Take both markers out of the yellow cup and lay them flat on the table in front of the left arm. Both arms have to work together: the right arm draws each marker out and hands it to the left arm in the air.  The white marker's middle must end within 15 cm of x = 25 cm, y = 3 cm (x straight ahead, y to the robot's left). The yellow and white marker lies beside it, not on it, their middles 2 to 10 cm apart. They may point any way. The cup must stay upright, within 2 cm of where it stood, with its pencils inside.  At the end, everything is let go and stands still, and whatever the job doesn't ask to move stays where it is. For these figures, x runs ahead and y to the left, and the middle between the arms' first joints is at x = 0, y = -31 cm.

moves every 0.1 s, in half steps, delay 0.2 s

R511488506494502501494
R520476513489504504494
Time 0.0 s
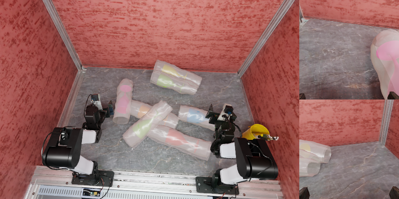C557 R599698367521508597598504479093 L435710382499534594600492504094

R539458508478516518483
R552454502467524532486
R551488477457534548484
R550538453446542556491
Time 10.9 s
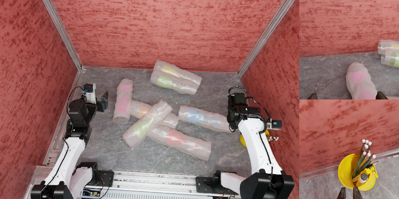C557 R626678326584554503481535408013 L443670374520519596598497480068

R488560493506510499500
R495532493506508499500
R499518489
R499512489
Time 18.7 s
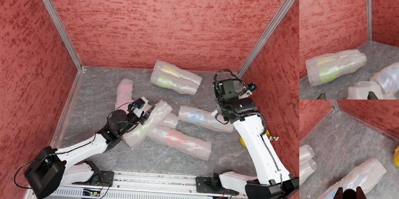C557 R593660352548566558563520425017 L506670356570505571570515430048

R376448535533416488490 L569478480518516499500
R375444526535418487490 L564480479517516501500
R375436516541420487490 L555478482516516500495
R376432509545420485490 L551482484516514500495
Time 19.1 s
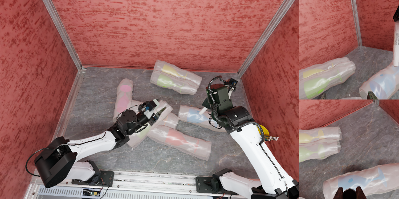C557 R576660356524561576589518457017 L518668354576501564563520425048

R378426500550422486490 L542488485513512500500
R379420492554422484490 L538492484510512500500
R387418485554428486490 L525490487508508499500
R394416480554432489490 L517490491508506499500
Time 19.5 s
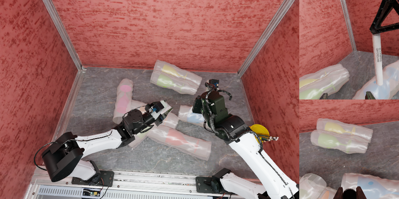C557 R559658357497551586599512496017 L526667352581498559558524422044

R416420484548448494490 L512492491506504499500
R436426488542458498490 L508494493506504499500
R461434492535474504490 L507496495
R477442494528482507490 L507498495
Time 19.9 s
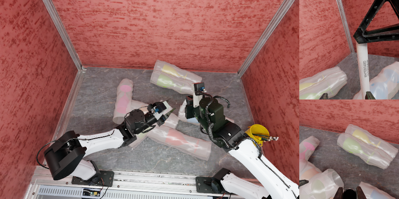C557 R545654354474539588596502527017 L528666351582497558556525421044

R482446494524488509490 L505498497
R487448494521490509490 L504498495
R489450494520492510490 L502498497
R489450494520492510490
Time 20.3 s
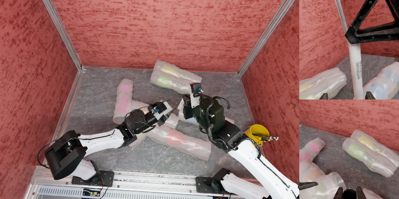C557 R542652354469536588594498533017 L529666351582497557556526421044

R491454495517494511490
R492466497514496508490
R494480501508498506490
R496492502
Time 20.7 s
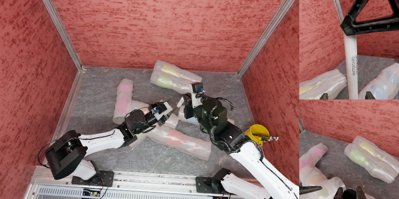C557 R542648353466530589593499535017 L529665350583495556555527421044

hold
hold
R502504501
R502506501
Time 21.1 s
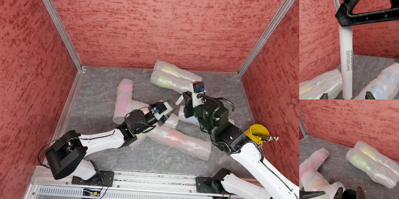C557 R541646354465526590593500536017 L529665350583495556555527421044

R502506501
R502504501
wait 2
L514496508
L528488517
L526486515
L528484517497500500493
L523490516496498502493
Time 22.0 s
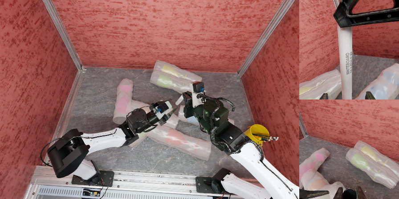C557 R541646354465526590593500536017 L531665352583495556555527421044

L526494518
L525498517
L519502515
L513502513
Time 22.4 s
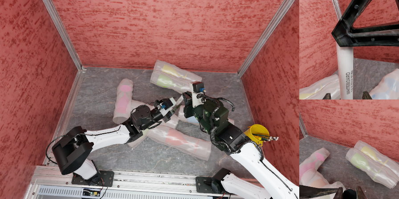C557 R541646354465526590593500536017 L536662354583494555555527421037

L511502511496498502494
L513500513496498502494
L516500515
L514502514
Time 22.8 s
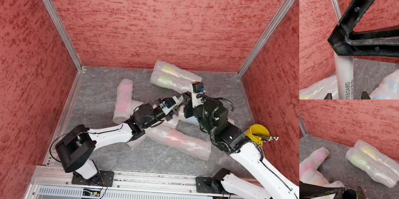C557 R541647354465527590593500536017 L538662355583495555554526420033

L508502509
L502504507
L501502506
L501500506
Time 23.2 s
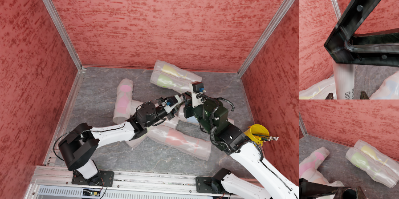C557 R541647354465527590593500536017 L540662357583496555554526420032

L501500506
L499500504
L499502504
L499502502
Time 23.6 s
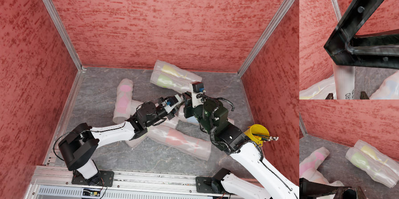C557 R541647354465527590593500536017 L540662357583496555554526420032

hold
L499498502500500500468
L500498500501500498468
L500498500501500498485
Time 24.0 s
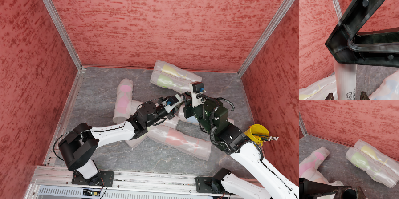C557 R541647354465527590593500536017 L540663357583497556555526420024

L500498500501500498485
L500498500501500498485
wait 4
R500498500500500500514
R500498500500500500514
R500500500500500500512
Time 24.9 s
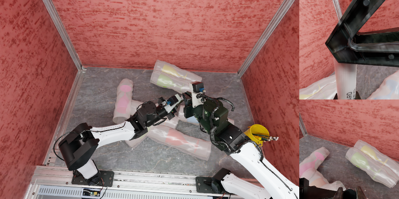C557 R541646354465527590593500536017 L540663357583497556555525420016

hold
R500506500
R500506500
R500504500
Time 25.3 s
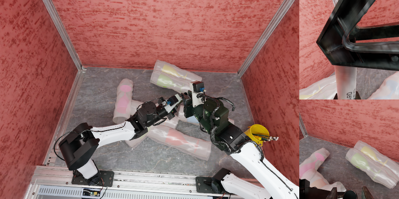C557 R541646354465526590593500536029 L540662357583497556555525420016

R500506500
R506496482
R514488466
R542504469489516507500 L481500498493498505490
R570518479480534515500 L462500496488494509490
R595548506471554523500 L412500489471488518490
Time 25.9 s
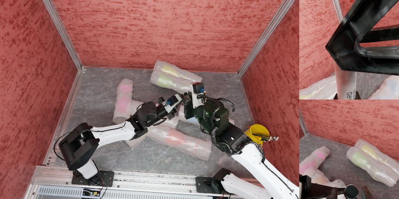C557 R541646351464528589593500537029 L540662357583496556555525420016

R605574524465566526500 L368498483455482525490
R616588530465574528500 L330506486441474533490
R617598526465576528500 L317526486432470541490
R619602514468578528500 L318560482423470546490
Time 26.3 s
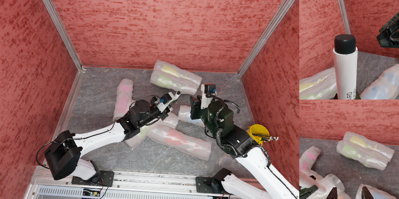C557 R553650352481535592598514515029 L528657355580506560558520421016

R622600507472582529500 L318574476418472550490
R623594495476584527500 L315584467416472549490
R625592486479586527500 L314584455417474544490
R627586475484586523495 L317586445418474540490
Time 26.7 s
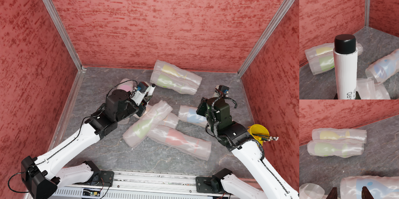C557 R569663355509548587593528475029 L500655357564535568570509429016

R628584466488588521495 L317582438422474535490
R627580455491588518500 L324578433424476532490
R625574448493590515500 L331578433428478530490
R621568437497590510500 L340580435429480526490
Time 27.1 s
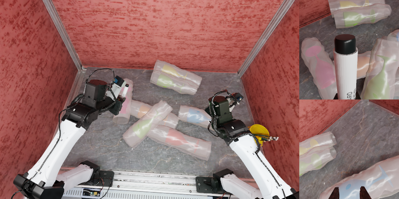C557 R587674353535558574569537438025 L469663357541566563583501445016

R618564427499590507500 L345580435431480522490
R615560418500590503500 L353582435434480522490
R614554409503590500500 L360584438437480519490
R608548402505590494500 L378604442438482520490
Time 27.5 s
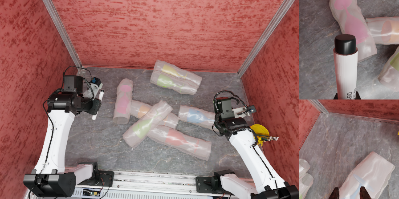C557 R603683347557562554533542416025 L440674354519587545593498464016

R602544392506590489500 L391620448441482520490
R591534394506584487495 L430644450445488515490
R582528392505580484495 L458660457450492512490
R562518409501562483500 L479646468463496509490
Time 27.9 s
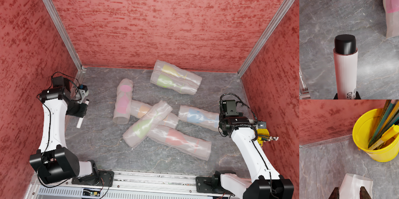C557 R618690336573562528493547412024 L420690350506598520597499477016

R545512423498546483500 L486624479475496509490
R526506444494528485500 L491582488488496506490
R519504456490516487500 L496556492495496503490
R513504464486510489500 L500528490
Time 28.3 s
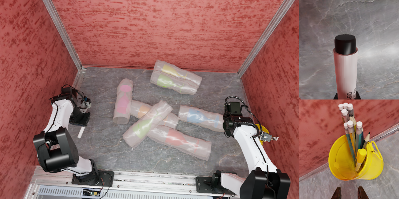C557 R626693327580559509469554422020 L415714346501600502598500479016

R512504466483506489500 L504516485494498498490
R510504467482506491500 L506510479490498497490
R510504467482504491500 L508510473488498496490
R508502473483504492500 L509510469485498496490
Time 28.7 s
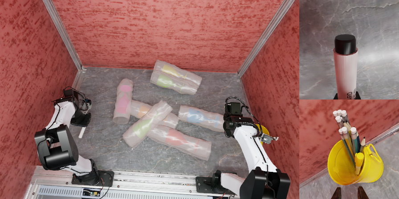C557 R627693326581558507467556424020 L414718349498600505598503480016

R505500481489502494500 L509508469485498496490
R503498490494500498500 L509508469485498496490
R501500496 L508506473488500496490
L506504482492500497490
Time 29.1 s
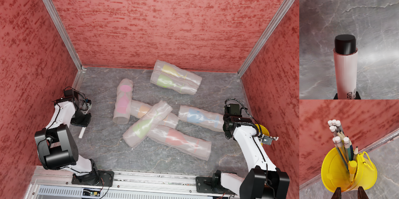C557 R628694323583556502467552421020 L414719348499600504598502481016

L503500490
L501500496
hold
hold
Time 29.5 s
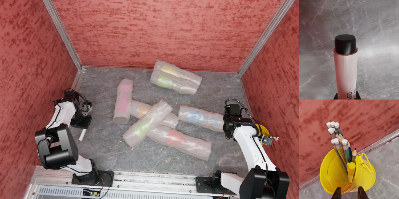C557 R628694322583555501467551421020 L415719345500600499598500481016

hold
hold
hold
hold
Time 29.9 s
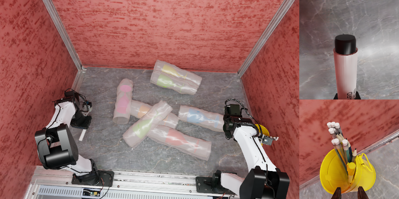C557 R628694322583555501468551420020 L415719345500600499598500481016

L502498504
R511508499500504500500 L502512504
R522512497502506501500 L502524504
R520512498 L502524504
R518512504502504501500 L500526510
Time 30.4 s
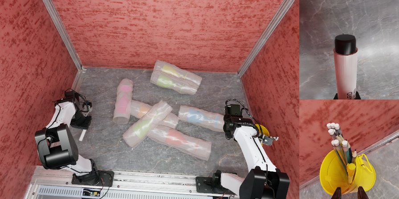C557 R629694321583555500467551421020 L415720344500600498598500481016

R514512508 L499524514
R515514507502502501500 L499524514
R515516507 L500522513
R514514508500502503500 L500520513
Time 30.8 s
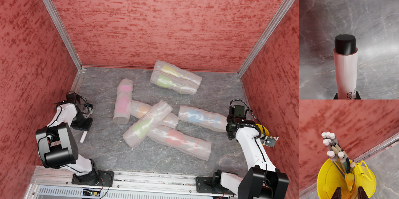C557 R632695320584554498464552422020 L416724344500600498598499481016

R508512509 L500516513
R508514509 L501516511
R509514507502500504500 L501518511
R508514506 L501514511
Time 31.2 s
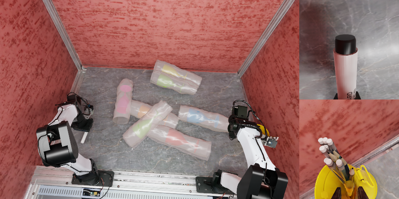C557 R634696320584554496463552423020 L415727344500600498598499481016

R504512508 L501510511
R499508512 L501506511
R500508510 L501504508
R498508509 L501504508
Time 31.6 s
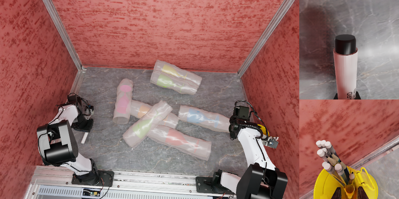C557 R636696320584554495462552423020 L415728344500600498598500481016

R498508509 L501502506
R499508507 L502502504
R499506504
R499502504
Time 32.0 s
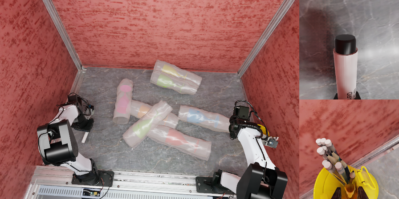C557 R636697320583555496462552423020 L416729345500600499598500480016

hold
hold
hold
hold
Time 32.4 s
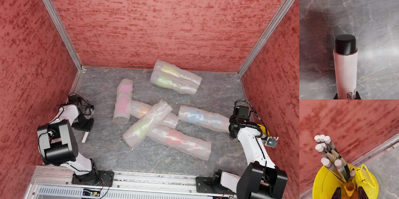C557 R635698321583556496462551423020 L416729345500600500598500481016

R504502501500502500500 L500506500
R509506502498504499500 L500514500
R509506502 L498514499
R512504501500504500500 L498514499
R512504501501506498500 L499512502
R512504501 L499512502
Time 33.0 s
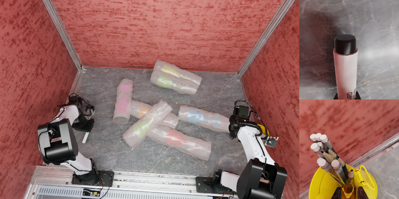C557 R636699321583556494461550423020 L416730345500600499598499481016

R509504505 L499512502
R510500503501504498500 L499510502
R508498503501504498492 L499506502
R504498501501502498492
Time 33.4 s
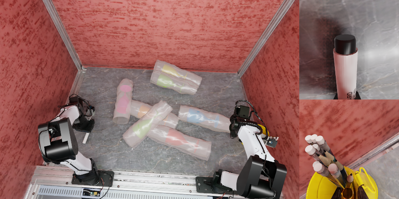C557 R638701321582556492459549423020 L416732345500600499598500481016

R502494501
R501496498
R501496498
R501496498
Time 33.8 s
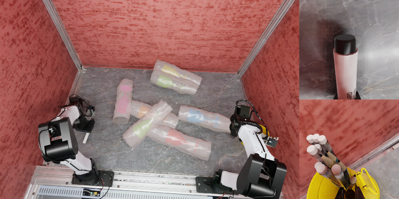C557 R638701321583556492459550424014 L416733345500600500598500481016

R502498501
R503502502
R503502502
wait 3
R502502501500502500486
R502502501500500500486
